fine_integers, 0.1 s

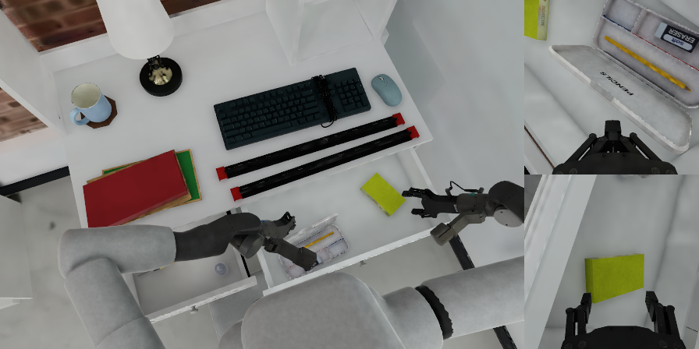R 214 -453 -54, 43 51 -74, 71 31 63, 66. L 267 -105 -43, 8 -55 -83, -52 69 -51, 0. Camera 105 44 1028, 30 -11 -95, -34 -94 0
21387,-45335,-5355,14194,24425,10681,6577,26685,-10487,-4335,8209,-28122,8797,0

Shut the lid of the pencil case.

21372,-45311,-5365,14183,24421,10677,6559,26984,-10372,-4432,8191,-28152,8752,0
